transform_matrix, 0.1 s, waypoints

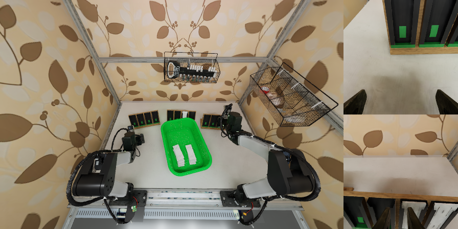R 460 -281 152, 90 -4 -44, -4 -100 2, 24. L 361 340 43, 80 19 -56, 22 -97 -2, 94. Camera -47 61 792, 63 1 -77, 1 -100 -1
right matrix: 0.437 -0.040 0.898 0.460 0.000 -0.999 -0.045 -0.281 0.899 0.019 -0.437 0.152; gripper: 0.024
left matrix: 0.552 0.224 0.803 0.361 0.113 -0.975 0.194 0.340 0.826 -0.016 -0.563 0.043; gripper: 0.094

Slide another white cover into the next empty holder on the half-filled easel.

right matrix: 0.483 -0.030 0.875 0.440 0.012 -0.999 -0.041 -0.261 0.875 0.031 -0.482 0.182; gripper: 0.023
left matrix: 0.551 0.224 0.804 0.361 0.113 -0.975 0.194 0.340 0.827 -0.016 -0.563 0.044
